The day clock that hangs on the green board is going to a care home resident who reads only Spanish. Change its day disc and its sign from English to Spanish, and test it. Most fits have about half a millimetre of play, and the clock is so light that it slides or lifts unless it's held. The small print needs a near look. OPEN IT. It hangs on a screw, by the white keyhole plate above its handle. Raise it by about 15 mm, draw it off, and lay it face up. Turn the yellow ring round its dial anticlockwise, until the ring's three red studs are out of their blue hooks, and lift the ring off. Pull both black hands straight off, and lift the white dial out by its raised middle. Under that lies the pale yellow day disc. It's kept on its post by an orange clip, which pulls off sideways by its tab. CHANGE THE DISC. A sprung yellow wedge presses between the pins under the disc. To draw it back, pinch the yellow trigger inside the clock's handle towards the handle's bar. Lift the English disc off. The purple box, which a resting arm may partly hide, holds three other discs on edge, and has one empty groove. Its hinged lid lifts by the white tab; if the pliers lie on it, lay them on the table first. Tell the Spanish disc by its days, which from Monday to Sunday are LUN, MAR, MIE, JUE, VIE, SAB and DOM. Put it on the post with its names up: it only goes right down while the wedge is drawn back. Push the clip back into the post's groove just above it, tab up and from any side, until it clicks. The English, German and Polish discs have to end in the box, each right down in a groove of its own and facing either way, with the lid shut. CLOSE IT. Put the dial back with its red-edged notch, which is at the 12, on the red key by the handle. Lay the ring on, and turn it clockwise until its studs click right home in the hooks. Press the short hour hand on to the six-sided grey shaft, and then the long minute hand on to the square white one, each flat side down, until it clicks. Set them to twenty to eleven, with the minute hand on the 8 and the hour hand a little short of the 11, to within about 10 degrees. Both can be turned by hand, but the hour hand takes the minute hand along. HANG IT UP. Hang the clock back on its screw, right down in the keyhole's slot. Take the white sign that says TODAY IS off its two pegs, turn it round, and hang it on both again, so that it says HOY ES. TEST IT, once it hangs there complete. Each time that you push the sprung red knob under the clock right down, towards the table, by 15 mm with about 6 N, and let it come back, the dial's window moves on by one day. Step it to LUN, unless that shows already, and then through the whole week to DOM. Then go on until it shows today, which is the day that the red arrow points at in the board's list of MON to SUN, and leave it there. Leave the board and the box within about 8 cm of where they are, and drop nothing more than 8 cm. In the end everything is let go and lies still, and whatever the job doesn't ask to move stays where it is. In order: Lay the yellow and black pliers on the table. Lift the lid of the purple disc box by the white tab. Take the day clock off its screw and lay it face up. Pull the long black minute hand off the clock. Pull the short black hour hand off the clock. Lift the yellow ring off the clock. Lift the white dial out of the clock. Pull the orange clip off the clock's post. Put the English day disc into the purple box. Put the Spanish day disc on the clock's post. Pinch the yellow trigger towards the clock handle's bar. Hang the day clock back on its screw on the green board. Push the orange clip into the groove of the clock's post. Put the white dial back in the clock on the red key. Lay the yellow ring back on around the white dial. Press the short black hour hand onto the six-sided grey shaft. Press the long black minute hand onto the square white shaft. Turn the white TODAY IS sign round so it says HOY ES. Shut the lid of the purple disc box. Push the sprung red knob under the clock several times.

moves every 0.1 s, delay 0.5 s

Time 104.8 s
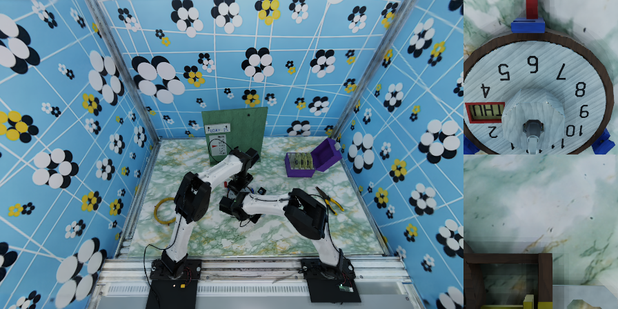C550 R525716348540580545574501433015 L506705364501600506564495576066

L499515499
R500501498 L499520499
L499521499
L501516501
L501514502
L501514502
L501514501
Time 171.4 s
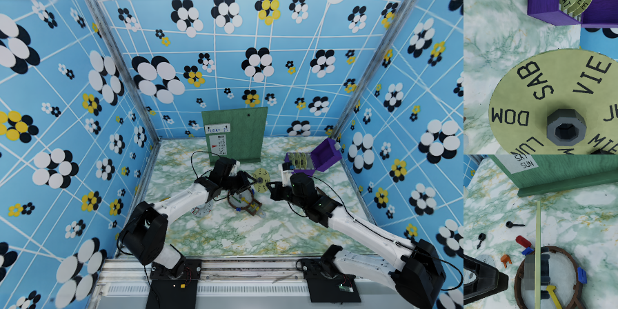C550 R534672355445549568581551528002 L520680358581550532552415502044

L514492507503499498500
L512493507503500497500
L509492506503500497500
L508490505502499497500
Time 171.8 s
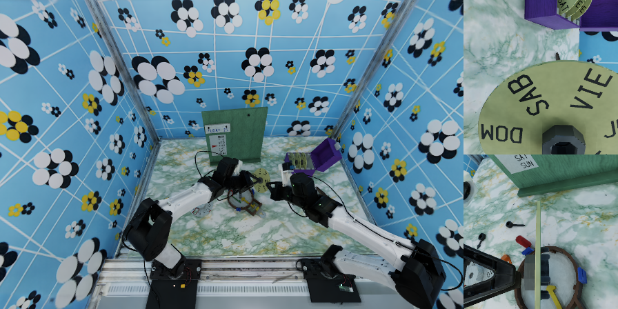C550 R534672355445549568581551528002 L522680359580549534552414501044

L507490504502499498500
L506490504
L506491503
L504494502
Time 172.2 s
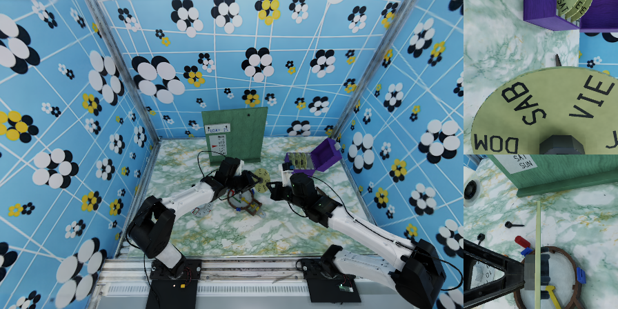C550 R534672355446549568581551528002 L524681360580549534552414501044

L501498501
hold
hold
hold
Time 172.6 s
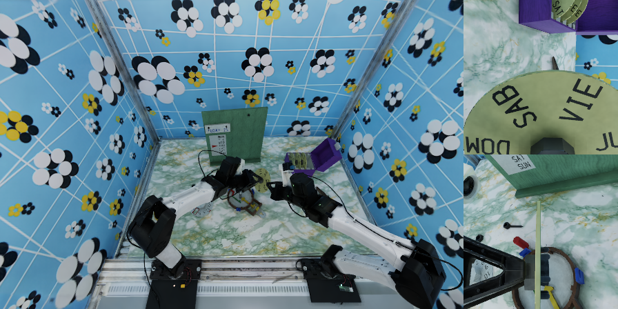C550 R534672356446549569582551527002 L525679361581547535551414500044

hold
L501501501
L502502501
L502502501
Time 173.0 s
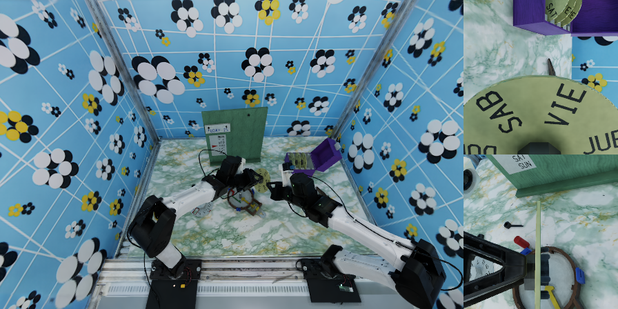C550 R534672356446549568582551528002 L526678362581546536550413499044

hold
L502499500501501499460
L502498500501501499460
L501500500500500500476
L500501500500500500476
L500501500500500500476
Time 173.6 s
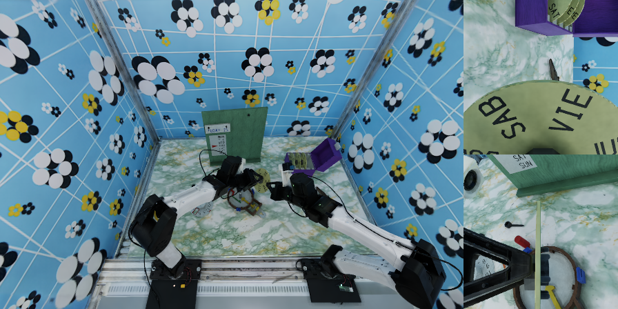C550 R534672355446549568581551528002 L526679362581547536550414500044

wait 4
R499499501500500500524
R499499501500500500524
R499499501500500500517
hold
hold
hold
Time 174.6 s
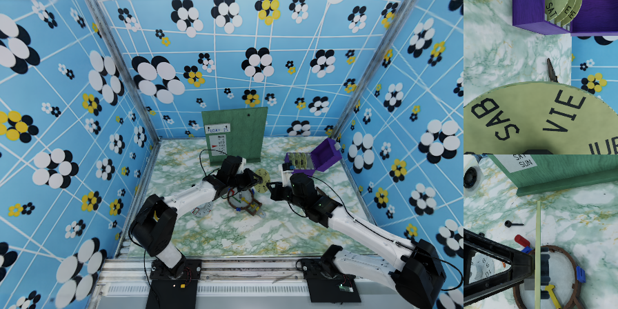C550 R534672355446550568581551528002 L527679362581546535550413499025

R508492491
R516485481
R519483477
R518488478
R512501485496500497500 L488499508498501507490
R508509490495500496500 L476498518495502514490
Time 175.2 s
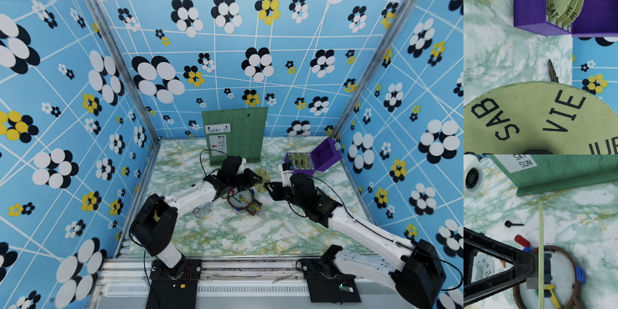C550 R534672355446549568581551528025 L527679362581546536550413500025

R505510494495500496500 L471503519493503521490
R504507495497500497500 L468514516491503525490
R494514493494507495500 L470532500488504528490
R485522491491514492500 L471542493485504531490
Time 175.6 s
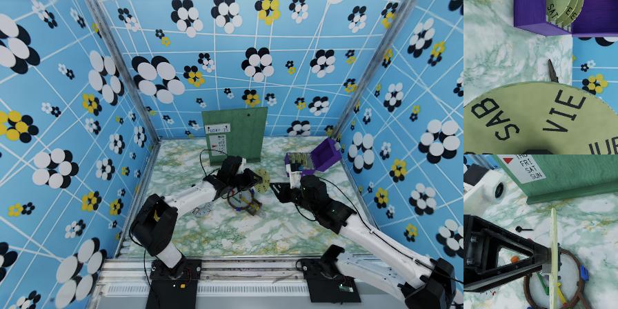C550 R538664350444545570580553530025 L527679362581547536550414500025

R479530489489520490508 L470543491485504531490
R486533494489527488508 L470538492487503531490
R494535497489532487509 L469535492487503531490
R496531498491533487505 L467534492487503531490
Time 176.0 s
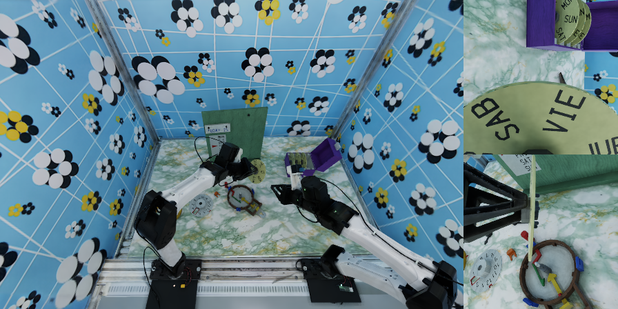C550 R539665349445548569581552528025 L521675371574557535561421500026

R497530497491533486506 L466533492487503531490
R499533495491532485500 L465534489487503531490
R500533492491532484507 L465532488486503532490
R502533490492531483505 L466531487486503532490
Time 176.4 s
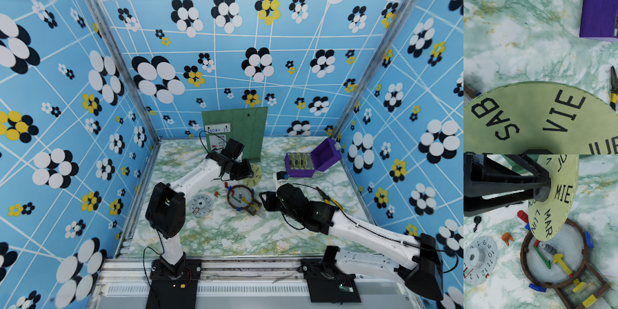C550 R527673344457560568587546515034 L517683372558577527579439505026

R505534489492530482507 L465529487486503532490
R509533489491529481500 L463529485486503533490
R519535494491528479500 L467521484487502526490
R526534497491526479500 L472513482490501519490
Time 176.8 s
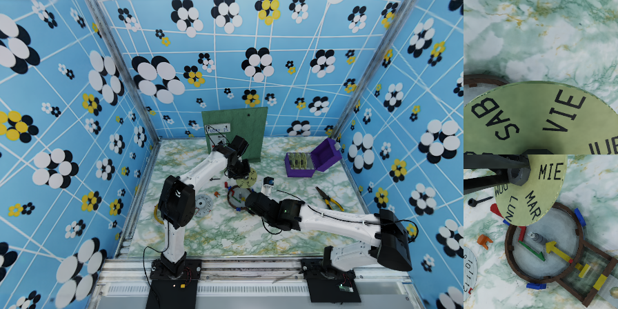C550 R518681342481570568592538487042 L511691374538590520591460508026

R531527497493520481500 L476506481491501513490
R535522497494515482500 L480503484493501510490
R536517499494512483500 L483503485493501509490
R534516500494510484500 L484503486494501508490
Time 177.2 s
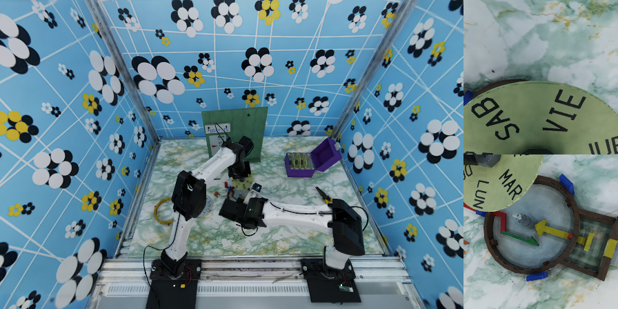C550 R509691341504578562588527460050 L508698376517598513598482508026

R532516500494508485500 L486502487494501507490
R530515498494507485500 L489502489495501505490
R529513497494506486500 L492502492496500504490
R527513497494505486500 L496502495497500502490
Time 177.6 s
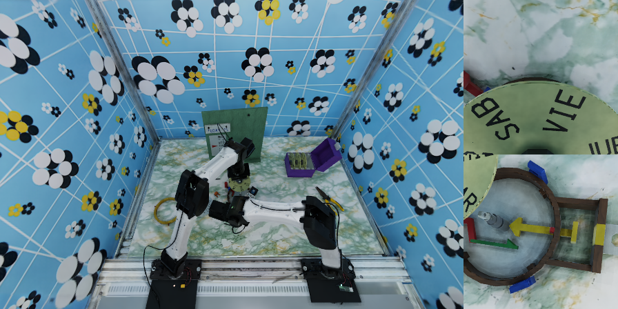C550 R510699342520580556581519444050 L505700375510599510599490508026

R528513497494505485500 L498501498
R527512497494504485500
R527510495494503486500
R526507493495502487500 L501502501
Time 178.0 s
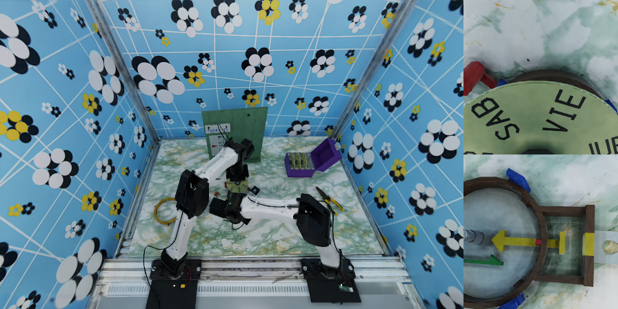C550 R512702344527581552576515437050 L502700373505600507600495507026

R525505493495502487500 L501502501
R525504493496501487500
R525504493496501487500
R525504493496501487500
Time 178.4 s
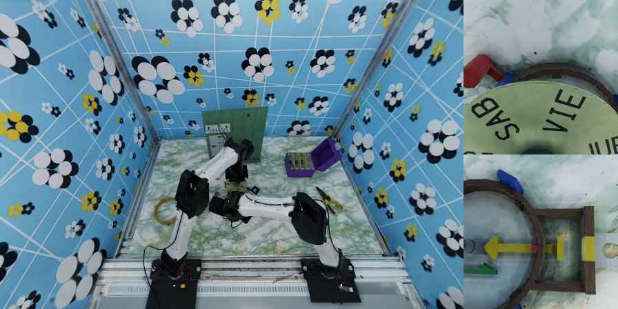C550 R513704345530582550574513434050 L501700372503600505600496507026

R524504493496501487500
R521504494497501489500
R517502495498500491500
R512500497499500494500
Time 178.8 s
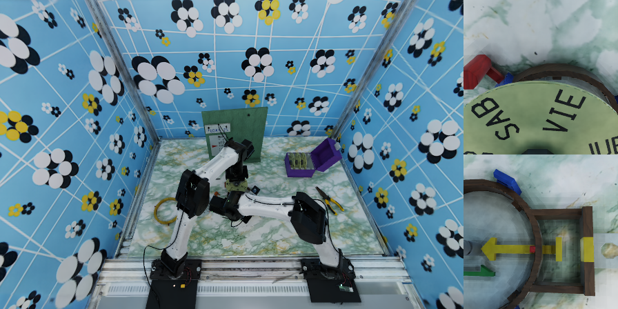C550 R513705345530582549574512434050 L501701372503600504600497507026

R508499499500500496500
R504499500
R502499501
hold
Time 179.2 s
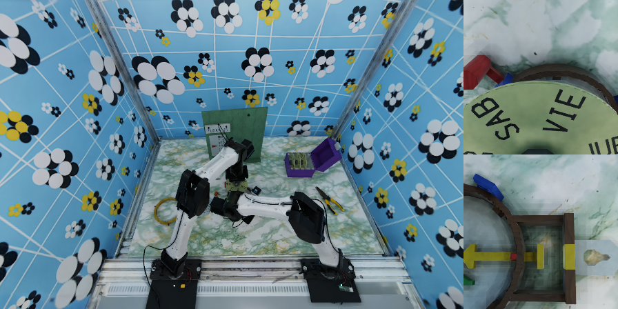C550 R517706344537581546574505433050 L501700372503600505600497507026

R499499502
hold
hold
hold
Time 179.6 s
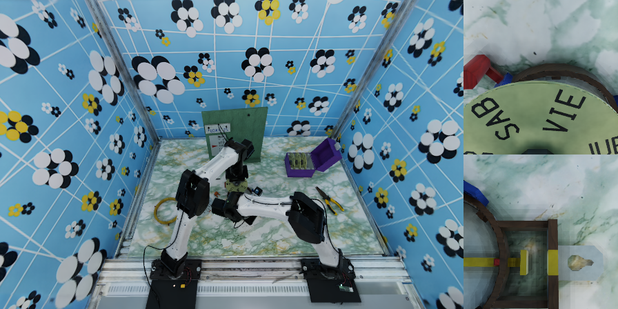C550 R519706343540580545574501432050 L501700372503600504600497507026

R502507503
R506514506
R507518509499500501500
R504517510
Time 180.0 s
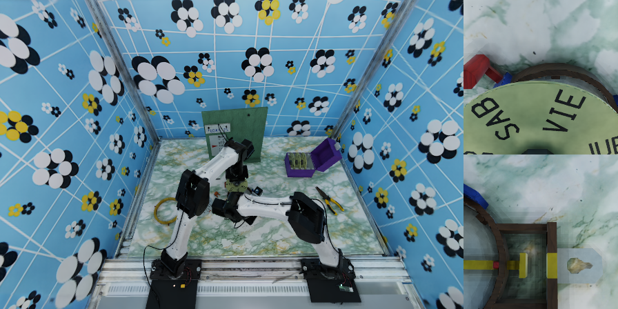C550 R520706343541579545574501432050 L501700372503600504600496507026

R498511509500499504500
R496510506500498503500
R496508506500498503500
R497509506500498502500
R499510506
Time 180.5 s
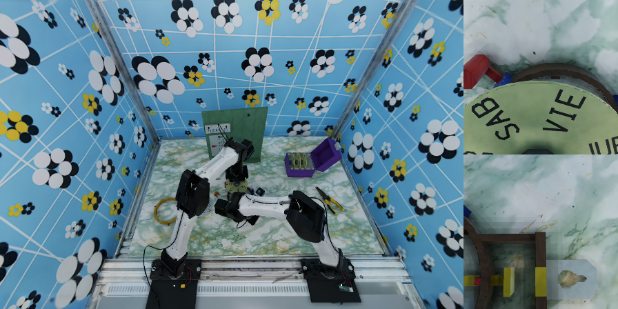C550 R523709344543579544573499431050 L501700372503600504600496507026

R497508505
R496506503
R495504502
R497504502
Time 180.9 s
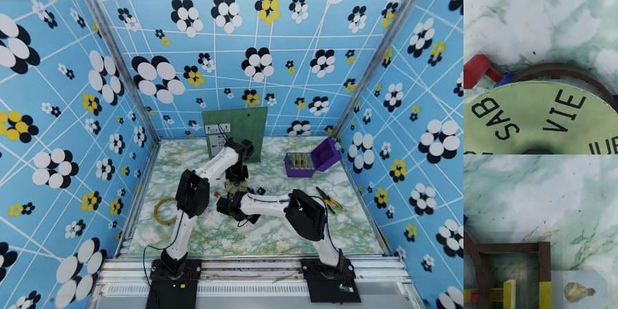C550 R524713346542579544572500431050 L501700372503600504600496507026

R498504501
R499504501500498501494
R499503501500498502494
R498504502
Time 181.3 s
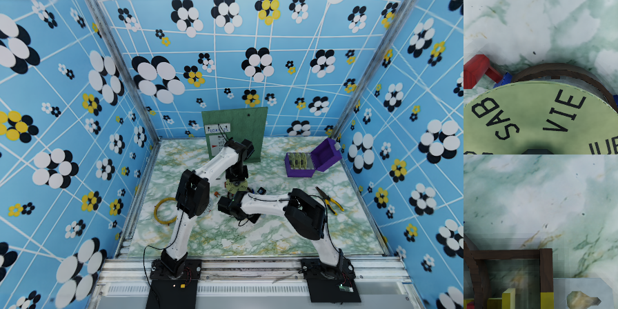C550 R525714347542580544572500431050 L501700372503600504600496507026

R499503503
R498501503
R497500502
R496498501
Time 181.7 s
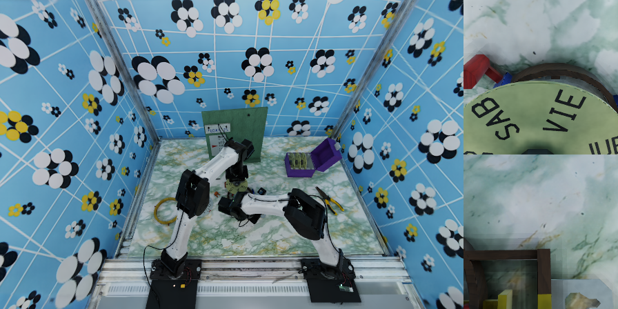C550 R525715347542579544572500431046 L501700372503600504600496507026

R496498501
R496498501
R496498501
R496498501
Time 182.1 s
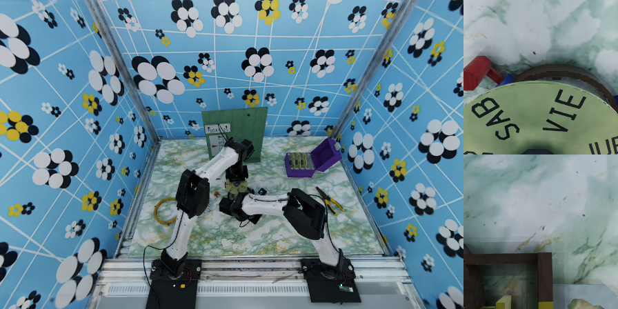C550 R526717348542579544573500431044 L501700372503600504600496507026

R496497501
R497497500
R498497500
R499497500
R499497500
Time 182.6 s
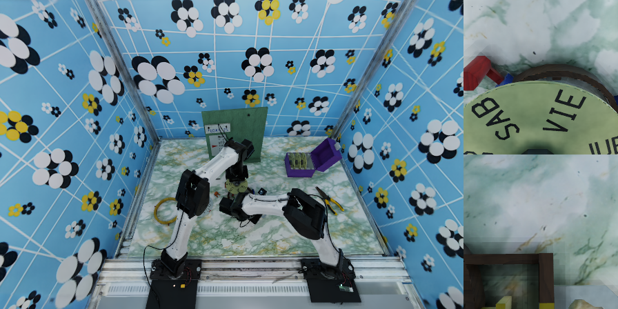C550 R526717348542579544573500432044 L501700372503600504600496507026

hold
hold
hold
hold
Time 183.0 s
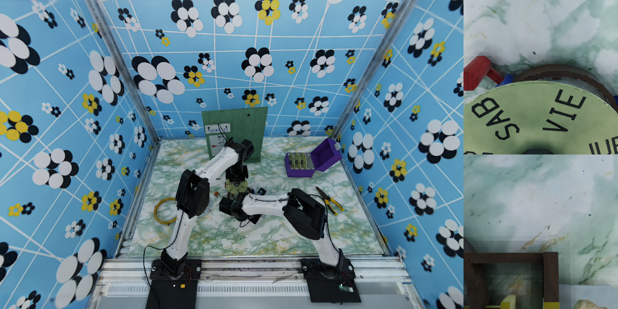C550 R525717348541580545574500432044 L501700372503600504600496507026

R501501498499501500479
R502501498499501500479
R502501498499500500466
R502501498500500500475
R501500499500500500485
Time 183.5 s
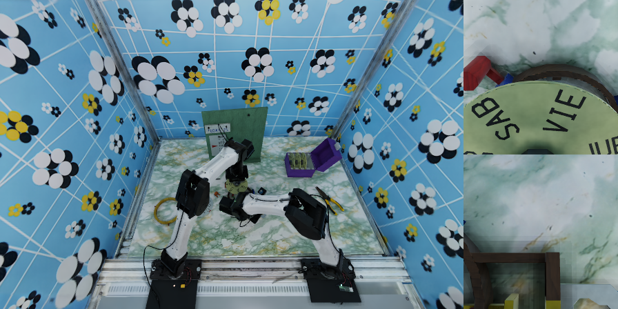C550 R525716348540580545574501432044 L501700372503600504600496507026

R500500499500501500485
R500500499500501500485
hold
hold
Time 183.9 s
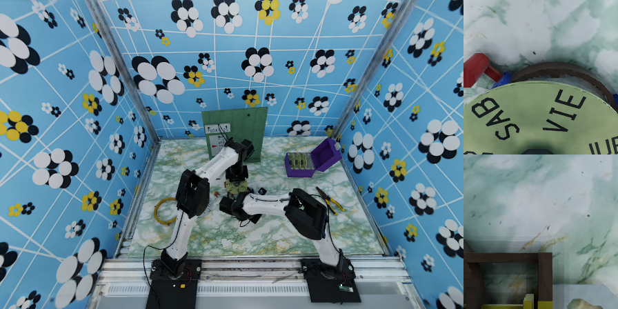C550 R525716348540580545574501432015 L501700372503600504600496507026

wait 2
R500501500 L503502493
L506504488
R500502500 L507505485
L506501487
L506496490
L504494491
L504493490
L505493488
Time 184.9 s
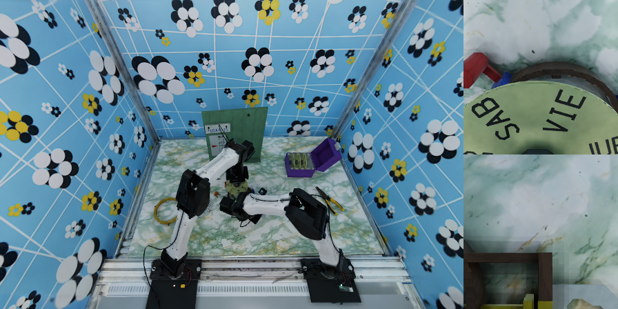C550 R526716348540580544573501432015 L502702371503600504600497507026

L507494487
L505493488
L504492491
L504492491
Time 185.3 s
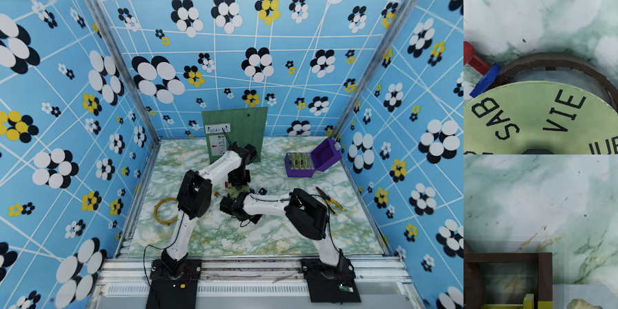C550 R526716348540580544573501432015 L504704368502600503600498507026

L503492491
L503492491
L503492491
L503492492
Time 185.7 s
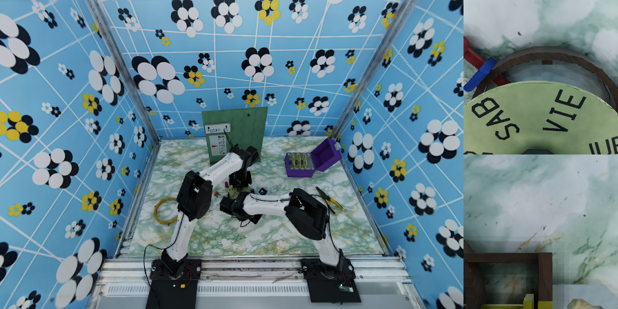C550 R526716347540580544573501432015 L505705367501600504600498507026

L503494493
L501498496
L495501500
L494502502
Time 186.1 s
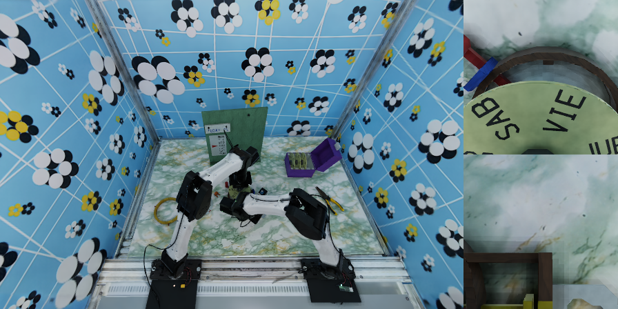C550 R526716347540580544573501432015 L505705366501600505600498508026

L494502503
L496501503
L496501503
L497501503
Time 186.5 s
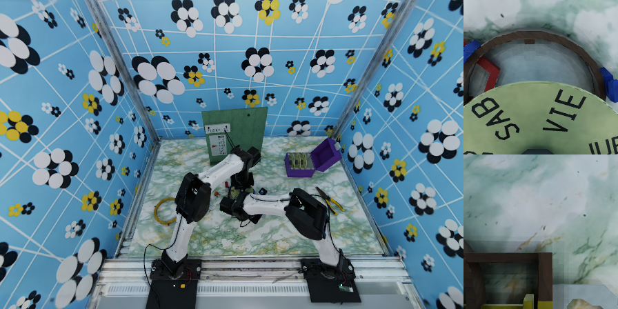C550 R526716347540580544573501432015 L508703363505600505600495506026

L498501502
L499501502
hold
hold
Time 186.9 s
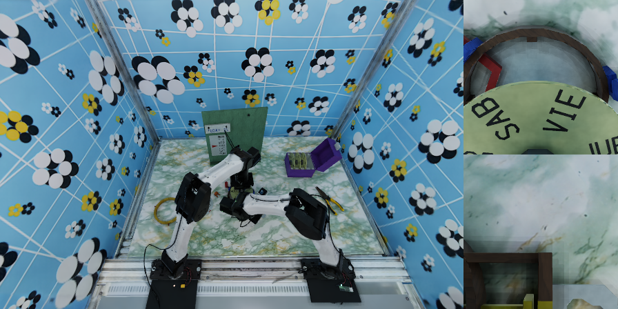C550 R526716348540580544573501432015 L507703363505600504600495507026

hold
hold
L499507500
L499512500
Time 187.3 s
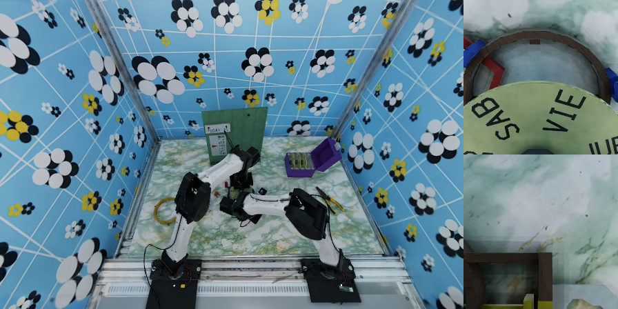C550 R526716348540580544573501432015 L507703364504600504600496507026

L499522501
L501525503
L502522503
L502520502
L502520501
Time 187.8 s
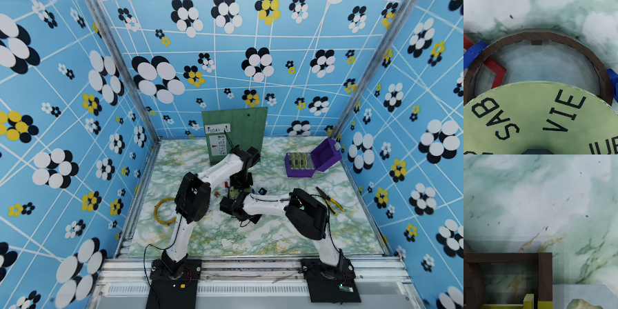C550 R526716348540580545574501432015 L506703363503600504600497507026

L502516501
L501516500
L501517500
L501519500
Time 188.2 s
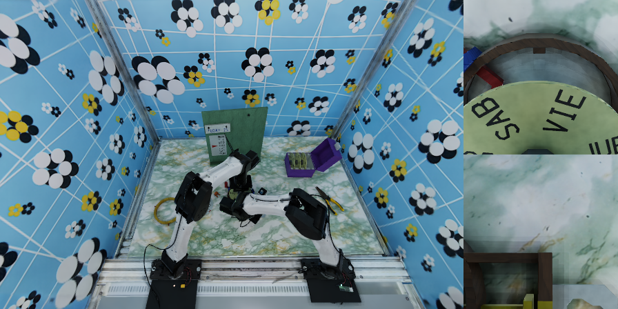C550 R526716348540580545574501432015 L506709364503600505600496507026

L501519500
L501518499
L501519500
L501519499
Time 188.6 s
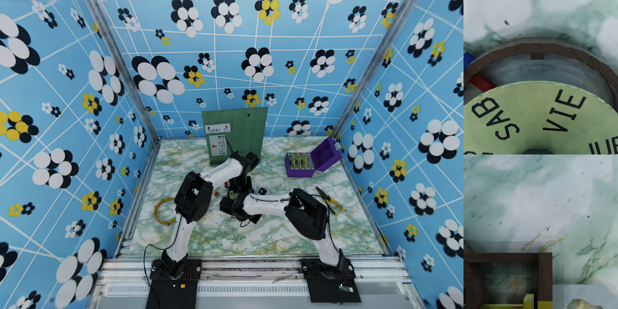C550 R526716348540580545574501433015 L506711364504600506600496507026

L501518499
L500516499
L501513499
L500512499
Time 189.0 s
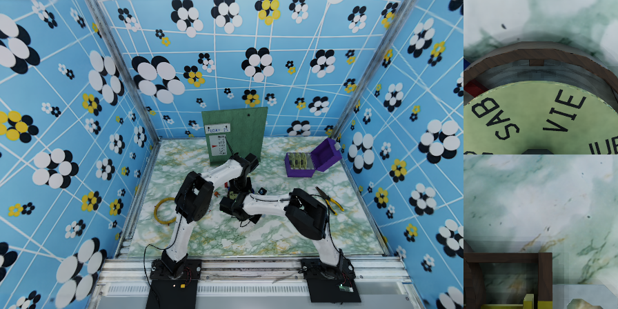C550 R526716348540580545574501433015 L506713364504600506600495507026

L500512498
L500512498
R500501498 L500510498
R500501498 L501506499
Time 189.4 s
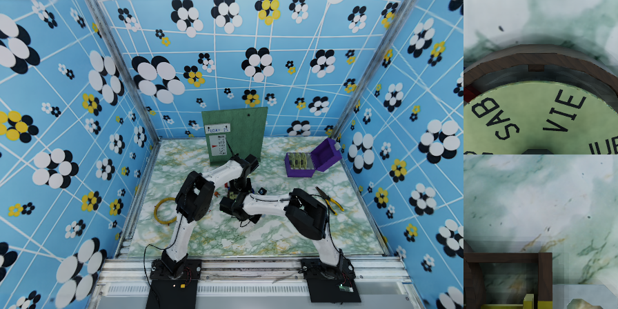C550 R526716348540580545574501433015 L506715364504600506600495507026

R500501498 L501502499
R500501498 L501502499
L500500499
L500499500
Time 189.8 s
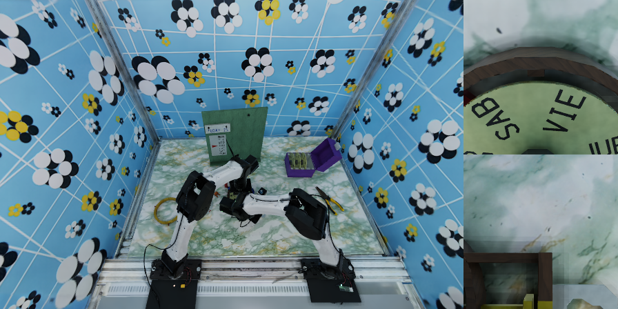C550 R526716348540580545574501433015 L506717364503600506600496507026

L500499500500500500518
L500499500500500500518
L500499500500500500516
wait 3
L496484500500497500500
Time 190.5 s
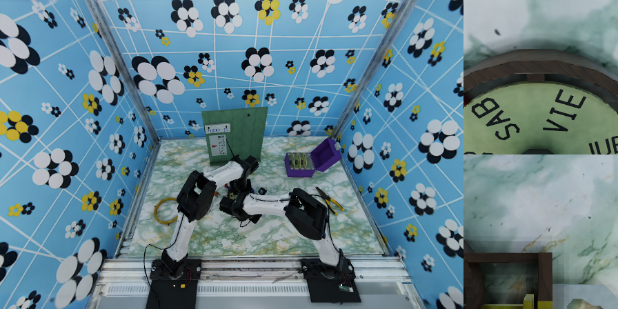C550 R526716348540580545574501433015 L506718364503600505600496507034

L493470500499494500500
L490458501499492500500
L483457505501485499500
L474462504502479498500
L467473503501474498500
R500501498 L464483503501472498500
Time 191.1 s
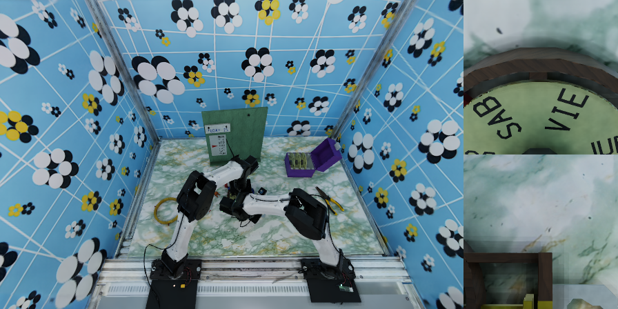C550 R526716348540580545574501433015 L505717364502600504600497508042

R500501498 L465492502501471499496
R500501498 L467496503501471498500
R500501498 L482493505503479497500
R500501498 L485491507505481497500
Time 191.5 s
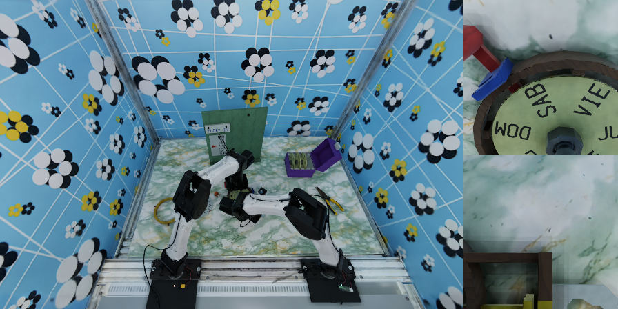C550 R526716348540580545574501433015 L499710366501600504598498522042

R500501498 L487490507505482497500
R500501498 L485491505505482497500
R500501498 L490490506505486497500
R500501498 L491490506505488497500
